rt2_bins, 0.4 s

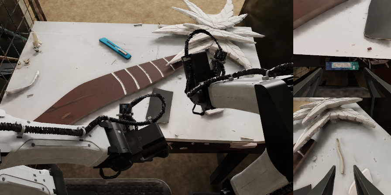R 349 -189 47, 63 -32 -71, -45 -89 1, 41. L 160 53 17, 50 1 -87, 4 -100 1, 94. Camera -117 4 692, 54 0 -84, 2 -100 2

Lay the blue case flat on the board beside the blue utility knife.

0 128 128 128 128 128 128 141 128 128 123 128 128 128 1
